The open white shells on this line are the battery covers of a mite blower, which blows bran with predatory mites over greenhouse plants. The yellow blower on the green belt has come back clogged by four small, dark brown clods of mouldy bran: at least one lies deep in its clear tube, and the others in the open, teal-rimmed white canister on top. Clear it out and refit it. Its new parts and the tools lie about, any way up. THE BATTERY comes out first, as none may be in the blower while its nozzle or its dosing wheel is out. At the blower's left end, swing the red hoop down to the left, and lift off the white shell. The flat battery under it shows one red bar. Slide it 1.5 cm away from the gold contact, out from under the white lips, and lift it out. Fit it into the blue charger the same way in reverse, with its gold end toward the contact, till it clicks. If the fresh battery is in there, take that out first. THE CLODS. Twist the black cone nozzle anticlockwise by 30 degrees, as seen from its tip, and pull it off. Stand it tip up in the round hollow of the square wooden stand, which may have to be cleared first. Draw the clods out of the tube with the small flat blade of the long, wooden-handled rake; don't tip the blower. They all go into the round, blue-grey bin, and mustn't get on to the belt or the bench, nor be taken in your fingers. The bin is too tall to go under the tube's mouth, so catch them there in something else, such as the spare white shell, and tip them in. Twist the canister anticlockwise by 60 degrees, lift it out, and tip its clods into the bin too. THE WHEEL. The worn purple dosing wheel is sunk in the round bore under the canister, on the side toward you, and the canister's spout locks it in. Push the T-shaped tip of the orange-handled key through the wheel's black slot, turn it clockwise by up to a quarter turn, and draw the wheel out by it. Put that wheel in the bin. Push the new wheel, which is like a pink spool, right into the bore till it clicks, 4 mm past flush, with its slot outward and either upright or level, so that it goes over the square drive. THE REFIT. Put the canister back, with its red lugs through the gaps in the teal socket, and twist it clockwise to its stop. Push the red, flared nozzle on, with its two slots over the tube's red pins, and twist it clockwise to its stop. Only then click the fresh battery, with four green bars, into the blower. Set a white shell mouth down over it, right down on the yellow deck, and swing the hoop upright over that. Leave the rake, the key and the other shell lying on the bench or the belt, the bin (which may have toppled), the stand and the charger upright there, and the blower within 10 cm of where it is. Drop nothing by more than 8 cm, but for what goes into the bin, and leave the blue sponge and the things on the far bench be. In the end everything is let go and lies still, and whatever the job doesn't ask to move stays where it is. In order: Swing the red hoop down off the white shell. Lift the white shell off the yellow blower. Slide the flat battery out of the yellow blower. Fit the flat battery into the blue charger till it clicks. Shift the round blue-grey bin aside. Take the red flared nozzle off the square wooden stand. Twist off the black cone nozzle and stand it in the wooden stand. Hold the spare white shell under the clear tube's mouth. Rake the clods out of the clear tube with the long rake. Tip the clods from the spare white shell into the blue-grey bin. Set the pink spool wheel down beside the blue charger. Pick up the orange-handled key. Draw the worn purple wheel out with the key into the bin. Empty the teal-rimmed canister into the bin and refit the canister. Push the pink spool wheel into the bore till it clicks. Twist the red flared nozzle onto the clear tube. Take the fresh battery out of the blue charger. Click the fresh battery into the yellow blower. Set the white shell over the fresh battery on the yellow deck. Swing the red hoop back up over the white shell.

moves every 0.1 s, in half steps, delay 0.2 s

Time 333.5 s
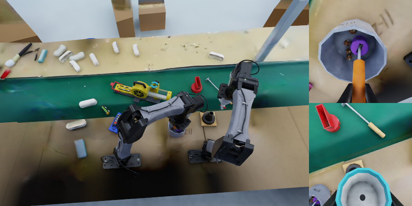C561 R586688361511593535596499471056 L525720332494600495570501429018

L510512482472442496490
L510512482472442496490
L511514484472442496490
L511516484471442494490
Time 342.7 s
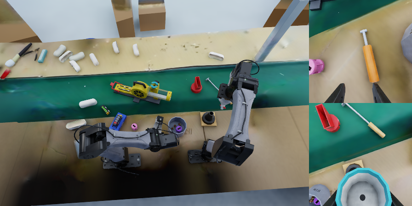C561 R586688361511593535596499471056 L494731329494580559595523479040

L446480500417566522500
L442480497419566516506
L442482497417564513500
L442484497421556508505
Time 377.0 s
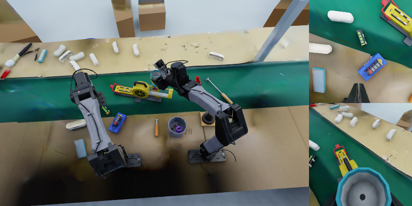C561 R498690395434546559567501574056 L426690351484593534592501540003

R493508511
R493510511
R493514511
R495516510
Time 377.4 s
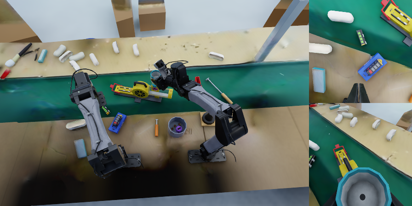C561 R498691395434546559567500574056 L426690351484593534592501540003

R495518510
R495520510
R493522509
R495524508
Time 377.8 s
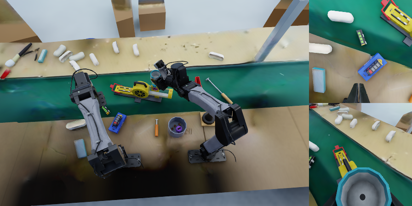C561 R497691395433544560567500574056 L426690351484593534592501540003

R495524508
R495524508
R495526508
R498530508
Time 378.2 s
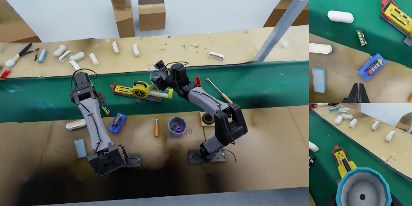C561 R497692396433544560567499574056 L426690351484593534592501540003

R498530508
R495530508
R494530506
R494534506
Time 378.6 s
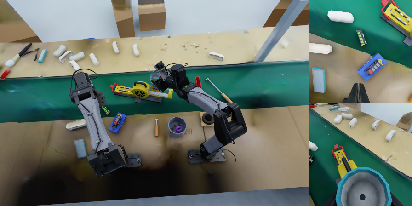C561 R497693396433544560567499574056 L426690351484593534592501540003

R497534507
R499532505493502497490
R498532504493502497490
R498530504493500497490
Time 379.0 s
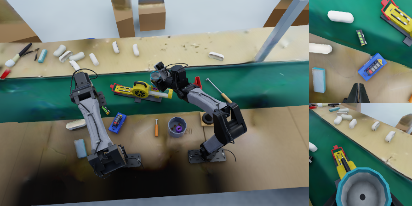C561 R497694396433542561567499574056 L426690351484593534592501540003

R499528503493500497490
R499528503493500497490
R498524501493500497490
R498512501
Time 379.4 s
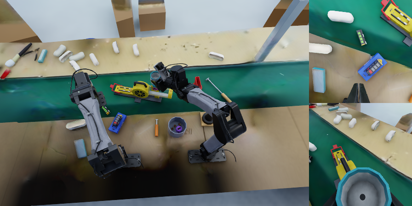C561 R497695396433543561567499574056 L426690351484593534592501540003

R500510500
R500510500
R500510500
R500500500500500500490
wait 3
R500500500500510500490
R500500500500520500490
R500500500498536501490
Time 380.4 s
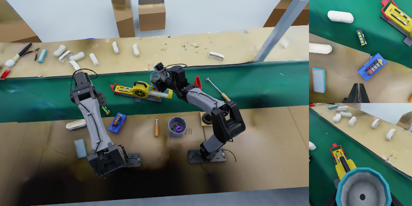C561 R497696397434544561567499574056 L426690351484593534592501540003

R501500502500546500490
R503500501501552502490
R504500502500554504490
R507502503500556504490
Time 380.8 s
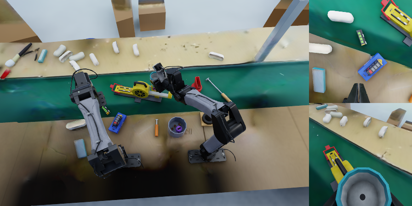C561 R497696397445545570578498563056 L426690351484593534592501540003

R507502503500556507490
R505502504498556508490
R505502504497556507490
R504502502496556505490
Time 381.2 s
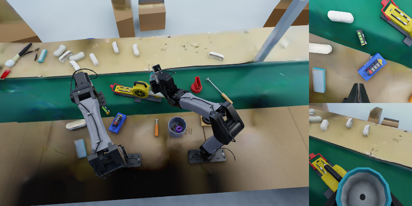C561 R497696397465543583592497540056 L426690351484593534592501540003

R504502502496556505490
R504502502497554507490
R504504502497554507490
R503504501498546508490
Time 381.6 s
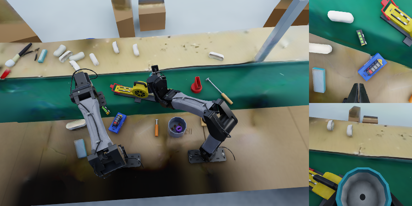C561 R497696397486543589598496517056 L426690351484593534592501540003

R504504500498538508490
R503502501499532510490
R502504499498528508490
R500504500497528507490
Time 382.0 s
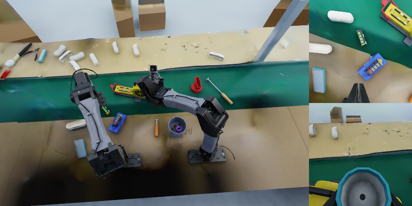C561 R497696397509543590600496492056 L426690351484593534592501540003

R500504500497528507490
R500504500499528505490
R500504500500526507490
R499504498500518507490
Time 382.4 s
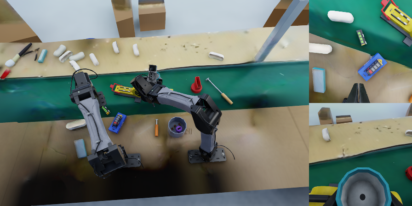C561 R498696397520543588598496480056 L426690351484593534592501540003

R500500500500500500490
R500500500500500500490
hold
hold
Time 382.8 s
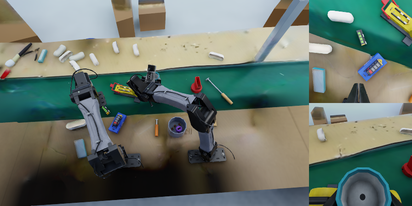C561 R497696397526544586596495474056 L426690351484593534592501540003

hold
R501500502500500500525
R501500502500500500525
R501500502500500500522
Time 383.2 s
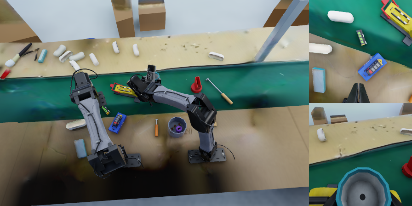C561 R497696397526544586596495474057 L426690351484593534592501540003

hold
hold
hold
R504496484500504500500
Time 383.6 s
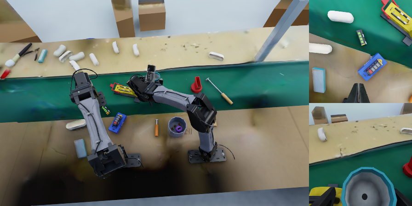C561 R497697397525544586596495474079 L426690351484593534592501540003

R507494465499506498500
R502490450498506497500
R501482439499504494500
R499474436501504497500
R502466438501506502500
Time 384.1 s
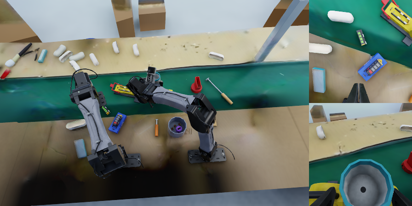C561 R497698394526545585596496473079 L426690351484593534592501540003

R531474435497510511500
R560482429493514516500
R608498442487524517505
R642508457481532519505
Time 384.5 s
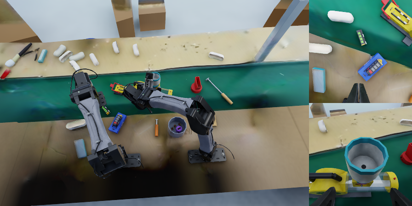C561 R495700385526549584596497472079 L426690351484593534592501540003

R655522493481540519505
R662532524480548517500
R648542549483548518500
R635546561485548518500
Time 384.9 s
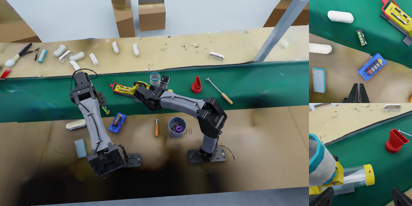C561 R514704382535557574590502456085 L426690351484593534592501540003

R622550574491544520500
R610560586492542519500
R595572580491536512506
R582568574492532510506
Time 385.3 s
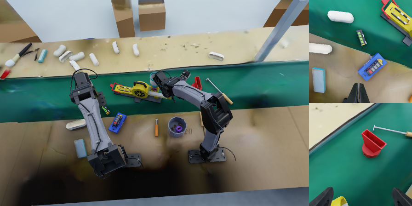C561 R540712393550566556573504431086 L426690351484593534592501540003

R557540559497522507500
R541520545500516504500
R520500525501506502500
R505490516
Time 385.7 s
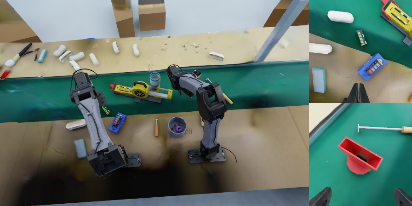C561 R555726403557571541557501418091 L426690351484593534592501540003

R497484511
R495484510
R496484509
R496484509
R499488505
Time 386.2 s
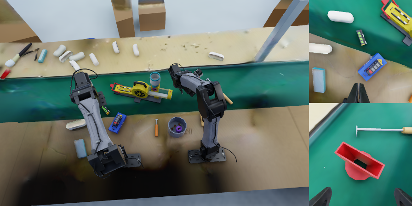C561 R557727404558571540555501417091 L426690351484593534592501540003

R500494500
hold
hold
hold
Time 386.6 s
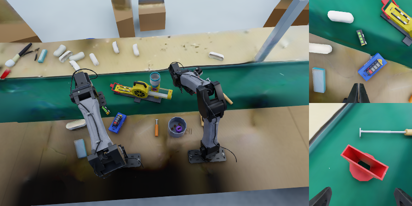C561 R557725406557571542556503417091 L426690351484593534592501540003

R507514512503500501500
R514528527505500501500
R526550536
R536570537503500498500
R539578530
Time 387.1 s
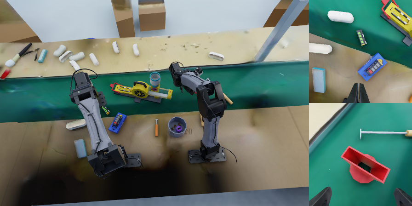C561 R558727408557571542556503417091 L426690351484593534592501540003

R539582526499500498500
R535572516497502499500
R533566508497502499500
R521544499
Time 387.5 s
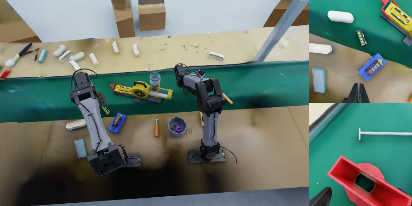C561 R564737412559570540555501417091 L426690351484593534592501540003

R511528496
R502518496
R502514496
R503516493
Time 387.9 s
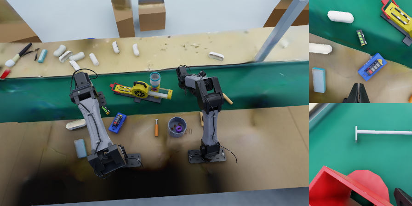C561 R568742413560571539554500416091 L426690351484593534592501540003

R502516492
R503514493
R502510496
R502506499
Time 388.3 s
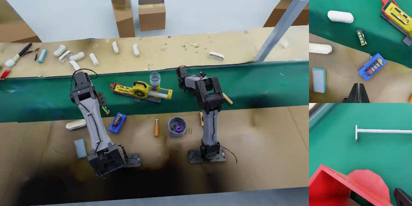C561 R568743413559570539555500416091 L426690351484593534592501540003

hold
hold
hold
hold
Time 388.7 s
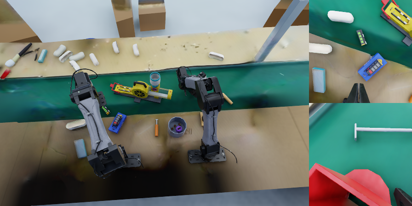C561 R568744413559571539555501416091 L426690351484593534592501540003

R501500497500500500460
R501500497500500500460
R500500500500500500460
R500498500500500500460
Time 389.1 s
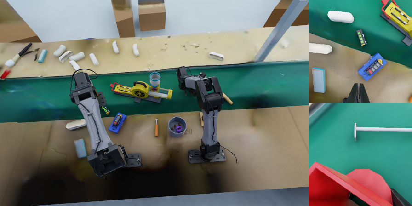C561 R568744413559571539555501416072 L426690351484593534592501540003

R500498500500500500460
R500498500499500498460
hold
hold
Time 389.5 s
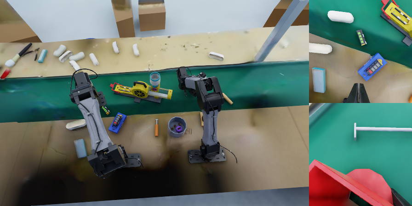C561 R568744413559571539555501416072 L426690351484593534592501540003

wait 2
R501486495497500499490 L522504513504510495506
R503472489495500499490 L545506524508520490506
R498456497498500504490 L586516542514538480511
R492440502501500506490 L619520554520552474509
R478432511515500526490 L648524560524564469516
R465422519531500544490 L666524566527570467512
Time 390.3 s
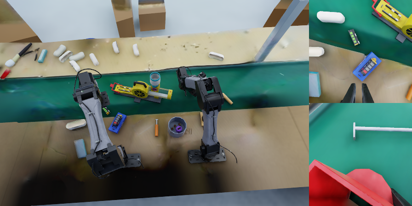C561 R568744412559571538555499416072 L433692354492593536595496531012

R451416515548500564490 L675522565529572466517
R442420505555500576490 L678520563529574464511
R431430495557498583490 L677520557529572464517
R420434495559496586490 L678524552528572465512
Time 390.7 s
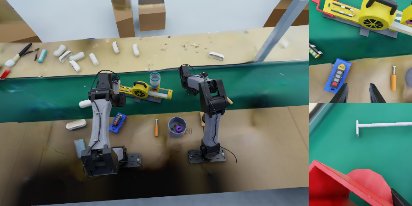C561 R565739410546578543554514417072 L457699361520589541598481495034

R414432489560496588490 L666530540523566468514
R411426488562496591490 L655528533519560470509
R415416486565494592490 L616526519512546477509
R416406488566494591490 L587526508506534483500
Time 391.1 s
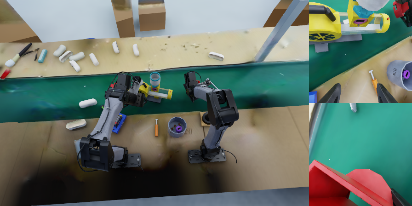C561 R558738403521581555545542421072 L480704365543582537588470463052

R418394488569492591490 L551516504504522488500
R419384493570490593490 L532506502504514491500
R420388492565488589490 L521500504503510493500
R420392492562486587490 L519502500501508495500
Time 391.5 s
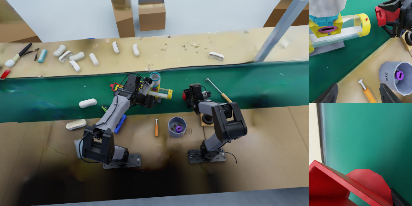C561 R548737391489570571519571433072 L494709367555578531578465448060

R426410498551490570490 L518502499501508495500
R433426501540492555490 L518502499500508493500
R432442511530490534490 L513504499500506496500
R430456512520488521490 L509504499
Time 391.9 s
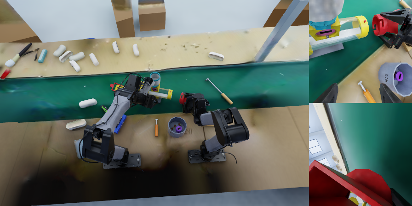C561 R542735386470552580494583444072 L495709367556577531577465446060

R447452516520490514490 L506502499
R466448521522494513490
R482440527523500512490
R483440526523500512490
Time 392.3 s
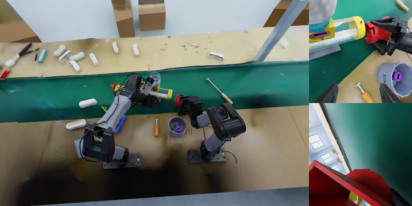C561 R534737384462550578491582443072 L496709367558576529575464445060

R483440526523498512490
R480440526523498512490
R481444523521498511490
R485452518517498509490
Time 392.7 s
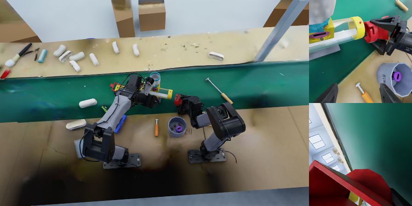C561 R534736384462548579490583445072 L496709367559576529575464444060

R492464514513498506490
R495474508509498504490
R498482504505498501490
R498490501
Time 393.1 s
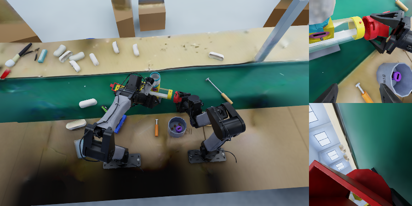C561 R532732387461542582487586450072 L497709367559576529575464444060

R498496501
hold
R502504499
R501506497
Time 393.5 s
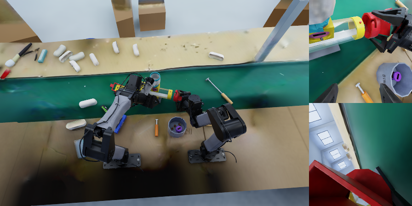C561 R532729387460539583487587452072 L497709367559576529575464444060

R501506497
R499506498
R501506497
R501506497
R501506497
R499506498
R501506497
R501506497
R502504499
R501504497
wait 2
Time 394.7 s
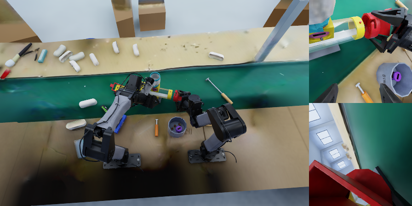C561 R532729387460540582487587452072 L497709367559576529575464444060

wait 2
R494498501502504503490
R489498502503506505490
R488496503504506507490
R488496507504510507490
R490498511504512507490
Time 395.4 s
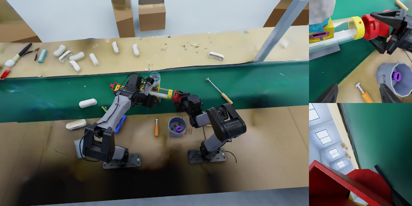C561 R530729387459540582488587451072 L497709367559576529575464444060

R493500509503512505490
R496498512504510507490
R496494516504510507490
R498496515503508505490
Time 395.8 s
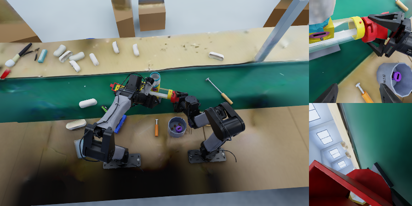C561 R528730386459539582486586452072 L497709367558576529575464444060

R498496513503508505490
R502496511503508505490
R501498509502508503490
R501498509502506503490
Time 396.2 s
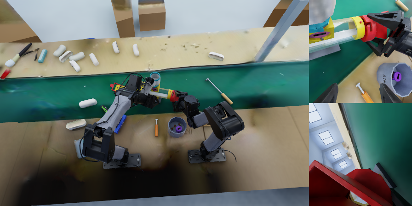C561 R527729387460539583485587452072 L496710367558576529575464444060

R501500509502506503490
R502500508502506503490
R501498506
R500494504
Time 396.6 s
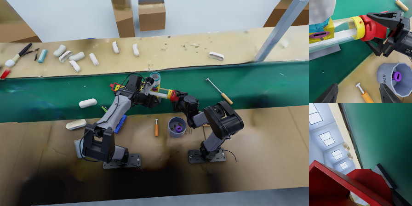C561 R527730387461538584483587453072 L496710367558576529575464444060

R501496502
hold
hold
hold
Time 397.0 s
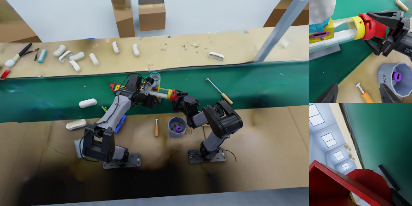C561 R527729388462537585482587454072 L496710367558576529575464444060

R499502503
R499504503
R500506504
R500506507499500498490
R500506507
R500504507
R496502505497496499490
